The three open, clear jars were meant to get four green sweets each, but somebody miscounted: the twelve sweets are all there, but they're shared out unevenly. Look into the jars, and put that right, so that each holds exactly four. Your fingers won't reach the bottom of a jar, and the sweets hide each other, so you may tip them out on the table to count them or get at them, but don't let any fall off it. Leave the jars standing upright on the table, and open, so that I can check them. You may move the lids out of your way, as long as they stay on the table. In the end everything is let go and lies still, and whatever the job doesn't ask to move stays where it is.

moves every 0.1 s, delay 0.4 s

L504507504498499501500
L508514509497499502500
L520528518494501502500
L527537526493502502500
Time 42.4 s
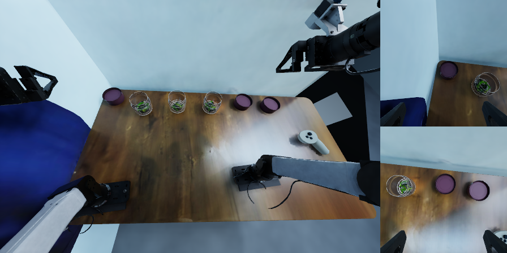C564 R582555330495588548599499511095 L404557309489557581599499515095

L538543531492505502500
L543545534492507501500
L546546534491509501500
L548545534492510500500
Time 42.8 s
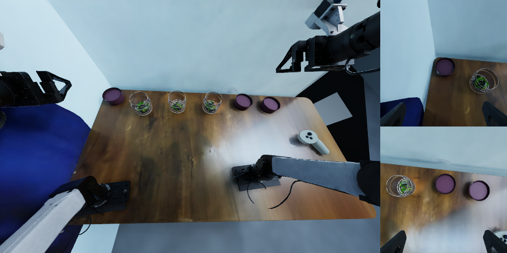C564 R582555330495588548599499511095 L413565313493562578600501508095

L548542532492511500500
L548543529492511500500
L537537520492509500500
L527529511492507501500
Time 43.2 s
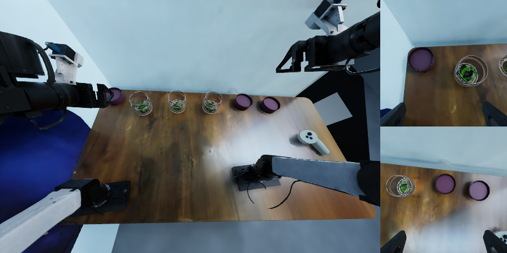C564 R582555330495588548599499511095 L430583322504574567600501493095

L513512507497503500500
L507501506
L504493506
L503493506
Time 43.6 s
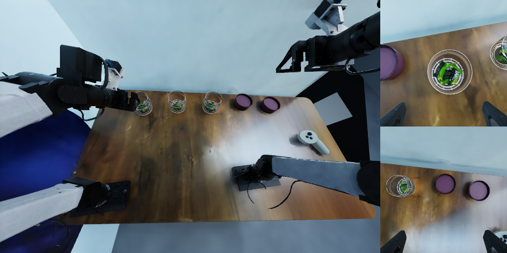C564 R582555330495588548599499511095 L443599328511583555598501480095

L503494505
L503494505
L502495504
L501497502
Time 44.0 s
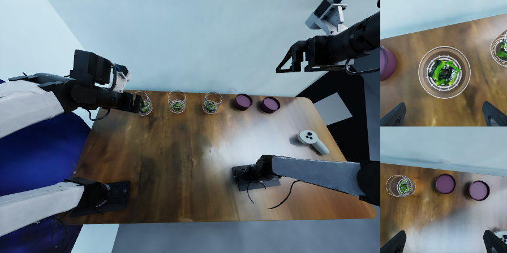C564 R582555330495588548599499511095 L444601328511584554598501479095

hold
hold
hold
L502496507508500499500
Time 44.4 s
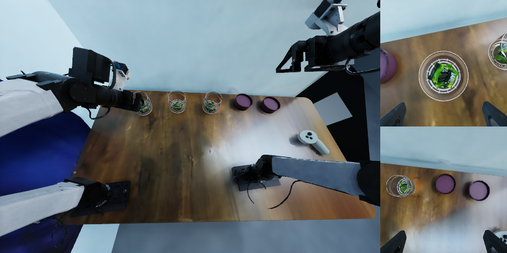C564 R582555330495588548599499511095 L445599329512582556598500479095

L503490515516500497500
L505482521529500494500
L504475522539500491500
L503462519551500489500
L503449518560500487500
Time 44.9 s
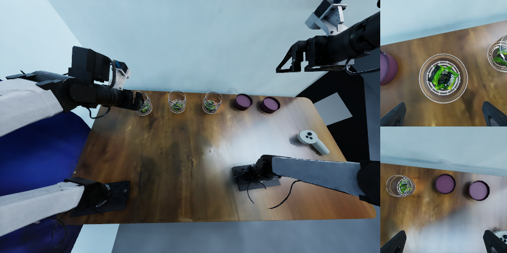C564 R582555330495588548599499511095 L446598331513579560598500479095

L501449511559500487500
L500448504557500487500
L499467503545500490500
L499488501532500493500
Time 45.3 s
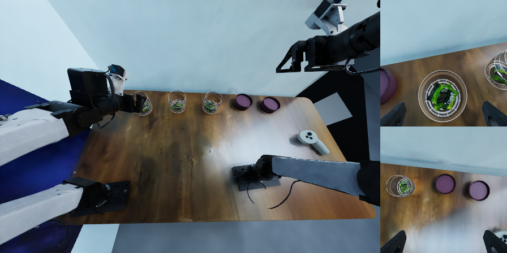C564 R582555330495588548599499511095 L446598334518553583598500479095

L500509506517500497500
L501518511507499499500
L501524514501499500500
L501530515496499502500
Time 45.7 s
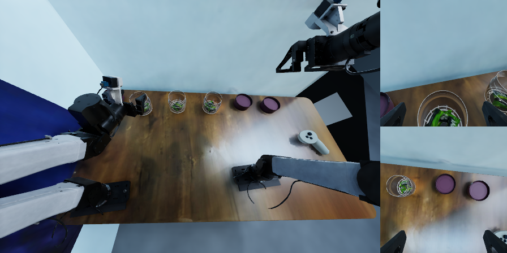C564 R582555330495588548599499511095 L447598335521520596598500479095

L501517511
L499505504
L498497500
L498497499
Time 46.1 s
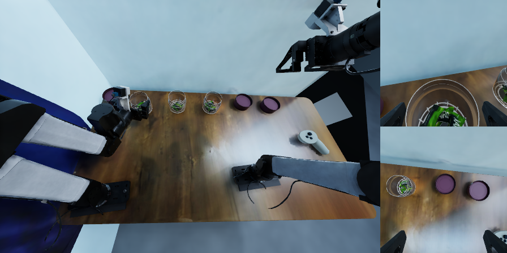C564 R582555330495588548599499511095 L448610339521523595598500479095

L498498498
L498498498
L498499498
L498501498
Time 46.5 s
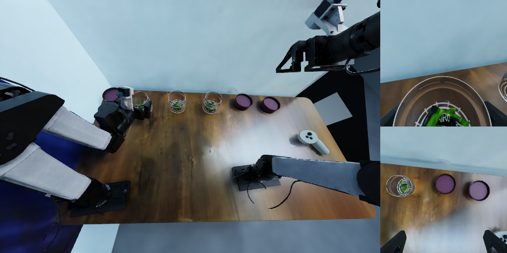C564 R582555330495588548599499511095 L448612341521524595598500479095

L498502497
L498503497
L498503498
L499502499
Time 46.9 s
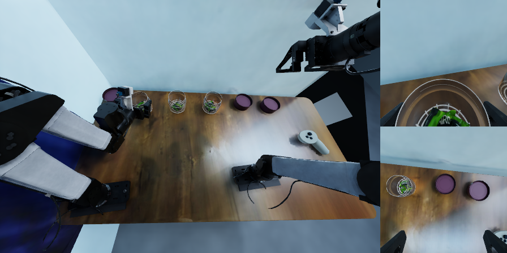C564 R582555330495588548599499511095 L448611341521522595598500479095

hold
hold
L500501499500500500465
L500501500500500500465
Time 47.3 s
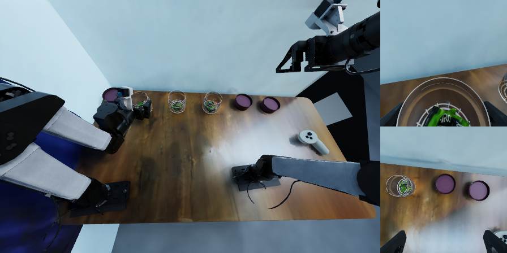C564 R582555330495588548599499511095 L448611341520522595598500479095

L500501500500500500481
L500501500499500500480
L500501500499500500480
hold
hold
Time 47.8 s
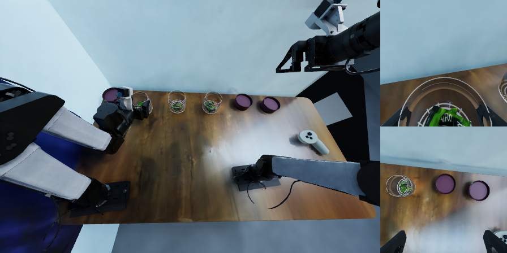C564 R582555330495588548599499511095 L447611340520522595598500479080

L500493497498502500490
L500485495496504500490
L506475488491512503490
L511468483489518506490
L522480477484527512490
L532497474479533516490
L537515467474537519490
L537520462472538520490
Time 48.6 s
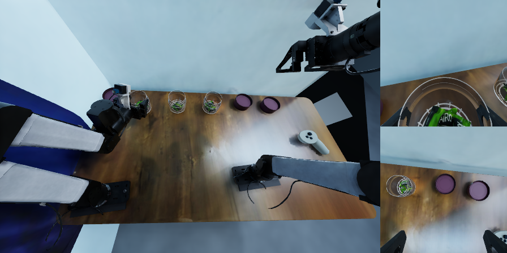C564 R582555330495588548599499511095 L447603338525526593596501474080

L536514458474539519490
L535506457476539518490
L536503454477540518490
L535505453476539518490
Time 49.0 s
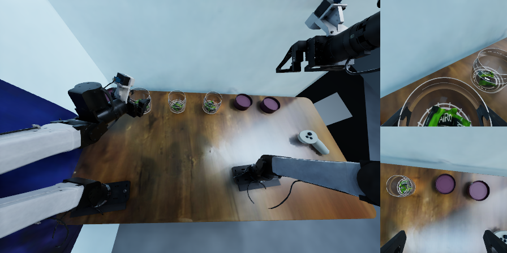C564 R582555330495588548599499511095 L455600333544548576584510446080

L531509451476539520490
L526510451478539521490
L521512454486539524490
L516514458493539527490
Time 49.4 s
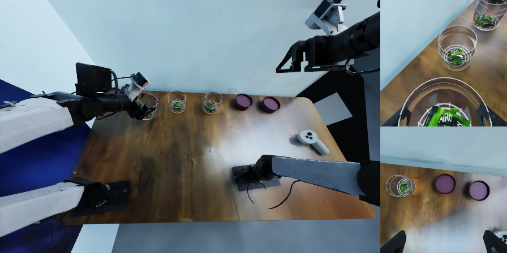C564 R582555330495588548599499511095 L466600326554570547557511419080

L511515463499539530490
L508515469502539531490
L503514474505539534490
L498514476506540536490
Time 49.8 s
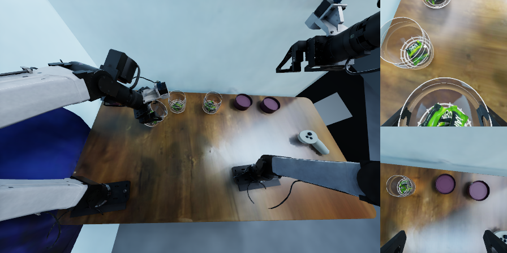C564 R582555330495588548599499511095 L475603315547587515520507402080

L498512478506540536490
L499510480505538535490
L502508483505535532490
L504507484505531530490
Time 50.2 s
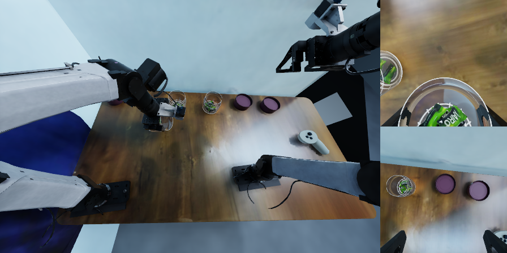C564 R582555330495588548599499511095 L481609307522597506475512404080

L504507492511516526490
L503507499518502523490
L502508496513499516490
L504508492506499511490
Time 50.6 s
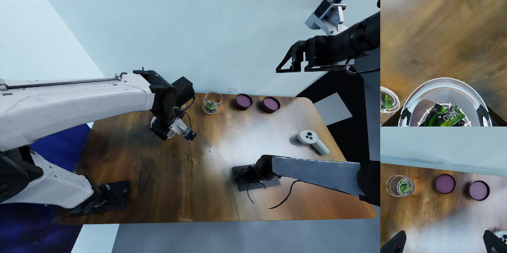C564 R582555330495588548599499511095 L487614301495599510438505422080

L502503494502499506490
L499498497501498504490
L497495499501498503490
L497494499500498502490
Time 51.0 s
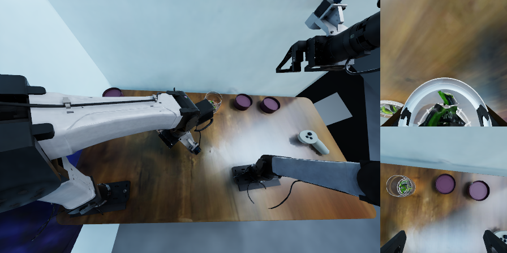C564 R582555330495588548599499511095 L490619298479595522431501428080

L497495498
L497495498
L496496498
L496497497
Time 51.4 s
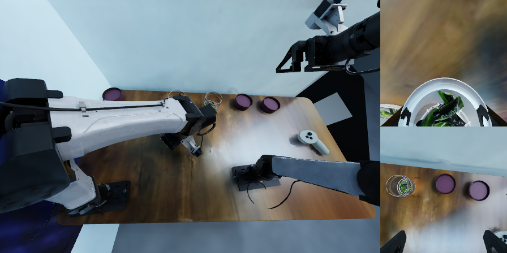C564 R582555330495588548599499511095 L490620297478595523431501427080

L496499497
L498500498
hold
hold
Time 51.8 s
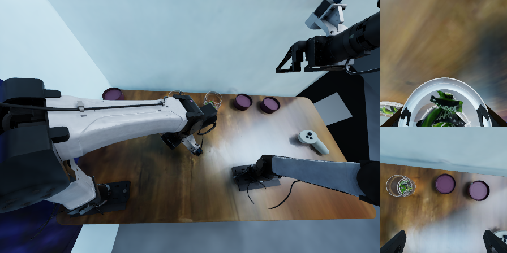C564 R582555330495588548599499511095 L490619298477595522432501426080

hold
hold
L500503503505499503490
L500506505510498506490
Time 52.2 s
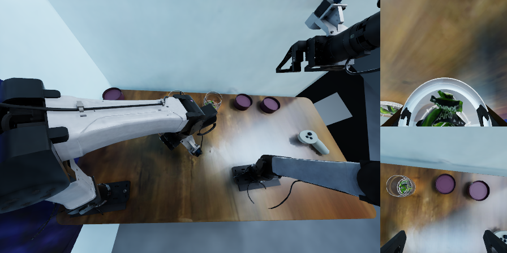C564 R582555330495588548599499511095 L490618297476595522432500426080

L498504502512498510490
L495501500512498512490
L495496500512498513490
L495494500512498513490
L499497499509499510490
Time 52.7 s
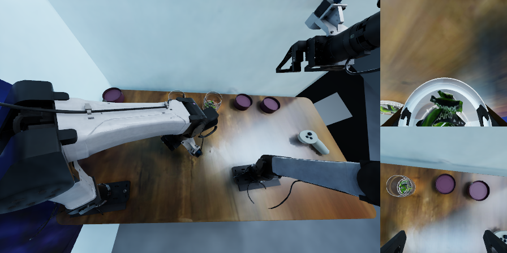C564 R582555330495588548599499511095 L490620297471592527433500426080

L502500497506501508490
L500500498503501505490
L499500500502500503490
L497500500
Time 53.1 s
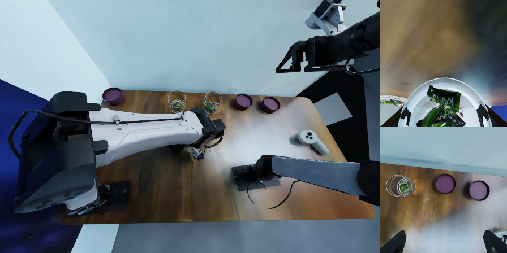C564 R582555330495588548599499511095 L491620296461585536432501426080

L497500501
L497500501
L497500500
L497500500
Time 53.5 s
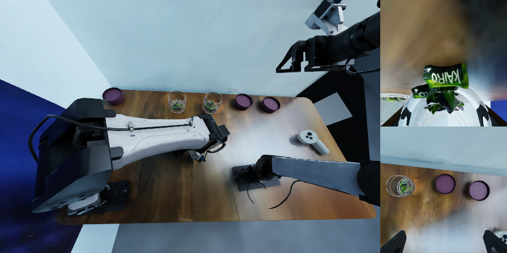C564 R582555330495588548599499511095 L492620295459582539432501427080

L497500500
L498500500
hold
hold
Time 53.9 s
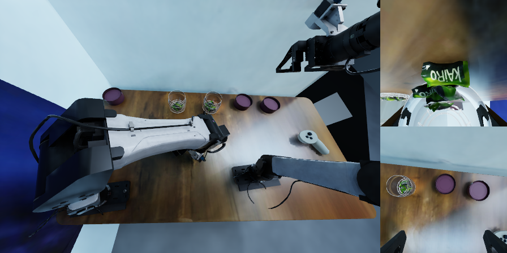C564 R582555330495588548599499511095 L492620295458582539432501427080

hold
hold
L497500504
L495499507500502500490
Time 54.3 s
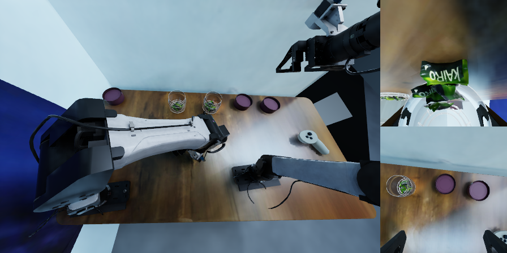C564 R582555330495588548599499511095 L492620295458582539432500427080

L493499508500501500490
L491498508
L493498507
L495498505
L497498503
L498498503
L498498502
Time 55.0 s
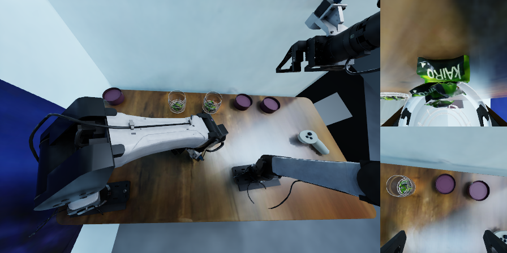C564 R582555330495588548599499511095 L490620297456581540432499427080

L499498502
L501498501
L503498500
L503498499
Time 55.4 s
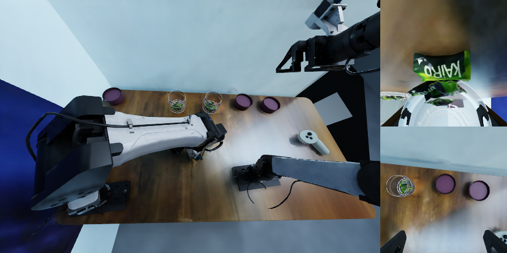C564 R582555330495588548599499511095 L489620297457581540431499427080

L502498498
L502498498
L501499498
hold
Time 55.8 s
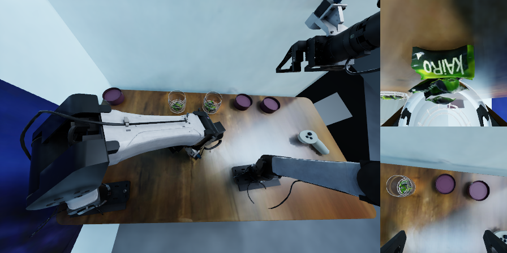C564 R582555330495588548599499511095 L489620298458581540431500427080

hold
hold
hold
L501501500496500496490
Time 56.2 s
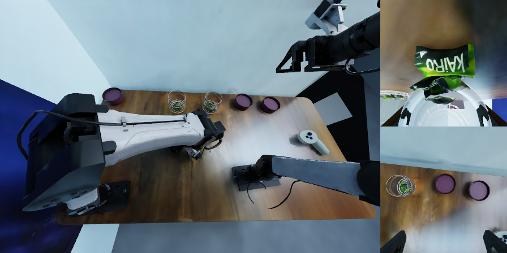C564 R582555330495588548599499511095 L489620298458582540431500427080

L502502500492501492490
L503502501485502485490
L502502504480502479490
L505496500472505473490
L509492494466509468490
L508488494468510469490
L505487494472508471490
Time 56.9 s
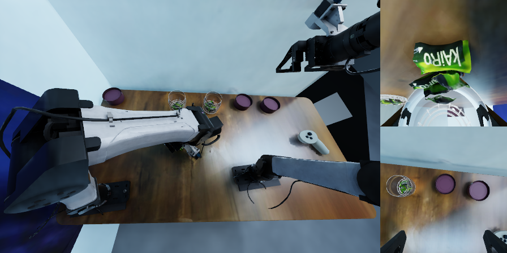C564 R582555330495588548599499511095 L488619298467590530432500427080

L502487495474507473490
L501484494475506474490
L501481499478500473490
L503477505481494473490
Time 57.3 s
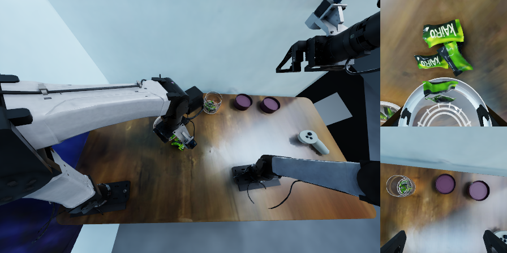C564 R582555330495588548599499511095 L486615301495600503431499428080

L504477519488478473490
L503477530494464474490
L500476532496457474490
L498476530496456473490
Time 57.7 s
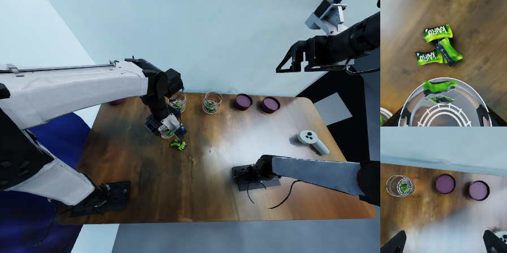C564 R582555330495588548599499511095 L482611302517597482433499426080

L497476530495457473490
L496476532494457472490
L495475533495457472490
L492473534495457471490
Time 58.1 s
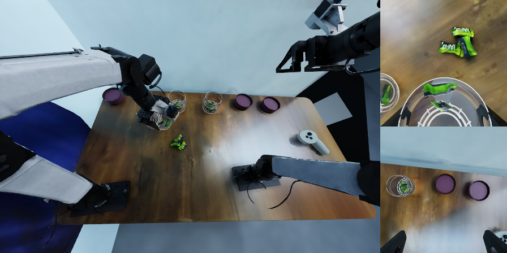C564 R582555330495588548599499511095 L477605310543590491467506406080

L490471540503459471490
L487468547511459471490
L484467549520460473490
L481463551527461475490
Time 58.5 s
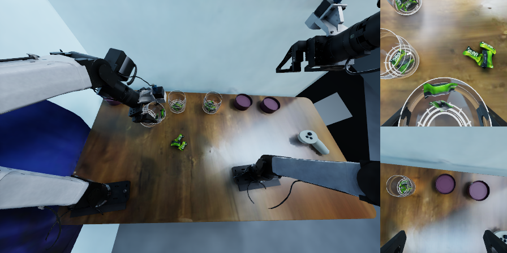C564 R582555330495588548599499511095 L470601317561579510514502401080

L476461549530460477490
L471460548531458478490
L466459544531457477490
L462457541531456477490
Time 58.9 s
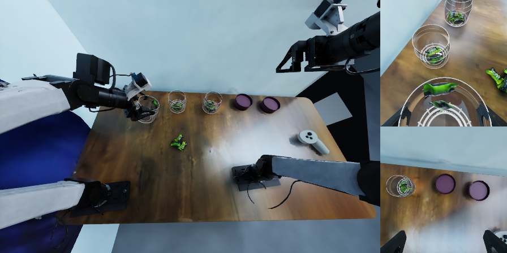C564 R582555330495588548599499511095 L463598324565563543554502416080

L462456537531457478490
L461454532532457479490
L471466526527466483490
L478481519521473487490
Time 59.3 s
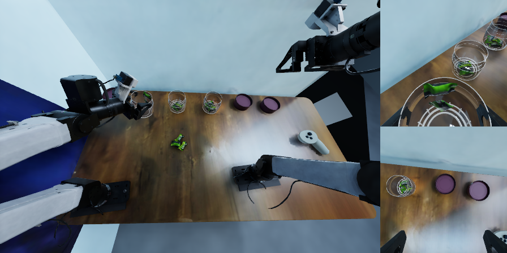C564 R582555330495588548599499511095 L454597331548543576583505445080

L490491515518485491490
L500497512517494495490
L504504510514499497490
L506508508512502498490
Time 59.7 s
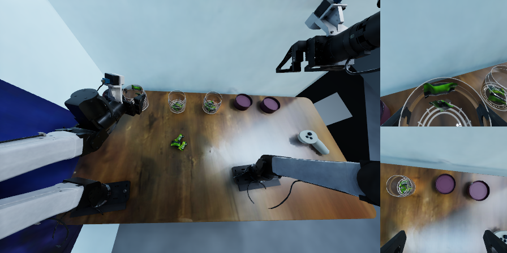C564 R582555330495588548599499511095 L447596337523525594597500476080

L505507506509501498490
L504508504507501499490
L503502503506501499490
L502501502505501499490
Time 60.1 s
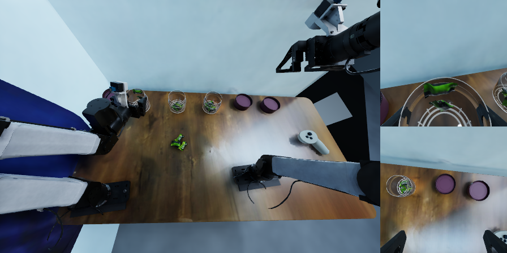C564 R582555330495588548599499511095 L447606339519524595598500480080

L502502501503501500490
L502506500
L501505500501501500515
L501505499501501500515
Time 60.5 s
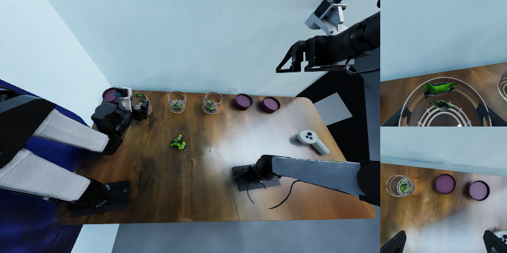C564 R582555330495588548599499511095 L447611339520524595598500480080

L501505499500501500513
L502503499
L502503500
L502502500
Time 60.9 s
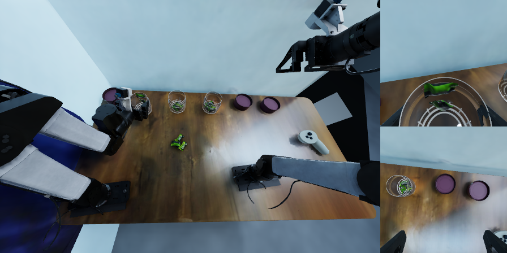C564 R582555330495588548599499511095 L447612339520523595598500480093

L502498500
L501492500502500500500
L499484494499500501500
L498477488495500501500
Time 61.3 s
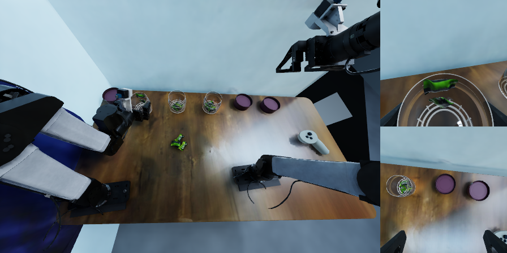C564 R582555330495588548599499511095 L447614339520525595598500480094

L496469480488500503500
L495474475480500505500
L495488472469500507500
L495500473460500509500
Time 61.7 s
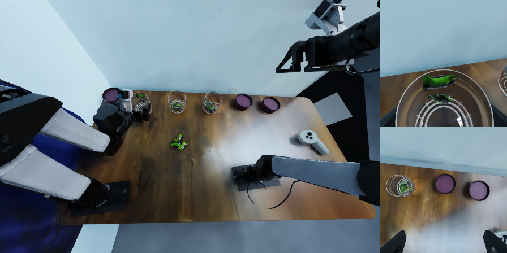C564 R582555330495588548599499511095 L447610337520526595598500479094

L494513472457500510500
L494517468457500510500
L494516469465500508500
L495510474474500506500
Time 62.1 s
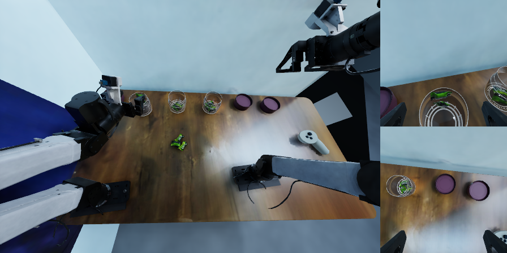C564 R582555330495588548599499511095 L446593334519536591598500480094

L497508480484500504500
L498505487491500502500
L499501493495500501500
L500496498
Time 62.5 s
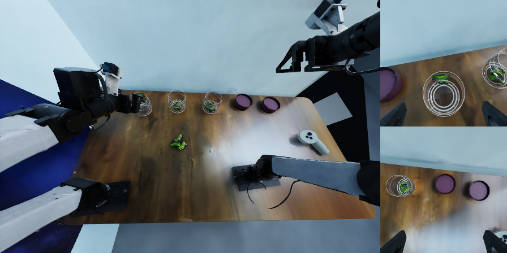C564 R582555330495588548599499511095 L445594328515564575598500480094

L501494500
L501492502
L501492503
L501493502
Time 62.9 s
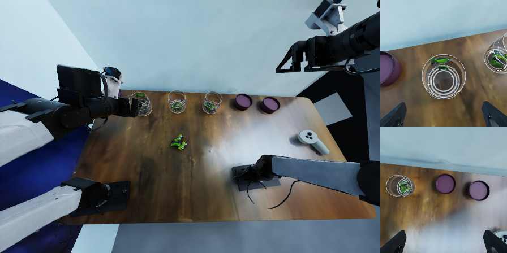C564 R582555330495588548599499511095 L444597325514571569598500480094

L501496501
hold
hold
hold
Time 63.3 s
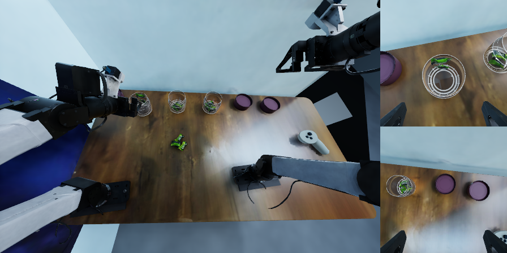C564 R582555330495588548599499511095 L444596325514571569598500480094

hold
R494503500501493499500 L504495517512500497500
R488506500502487497500 L507491534523500495500
R475513498502475495495 L508504537523500495500
R464516495504465494495 L506518533518500496500
R453521492505455493492 L504526524509500498500
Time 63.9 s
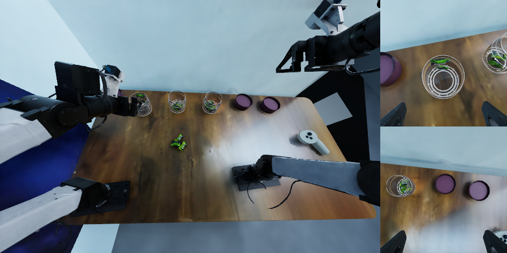C564 R582555330495588547599499512095 L444595326515570570598500479094

R448525490505450492494 L503528517503500500500
R444529489505448492492 L502528513498500501500
R444531488504448493494 L501532509495500501500
R445532488504449493491 L500522506497500501500
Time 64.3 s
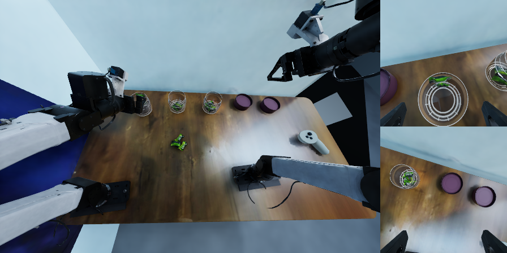C564 R573562328487589544592494539088 L446601335517559579598500479094

R445531487503449494494 L500508505
R444532487503449494492 L500497505503500500500
R444535487502449494494 L500496505503500500500
R445538485501449494492 L499496504
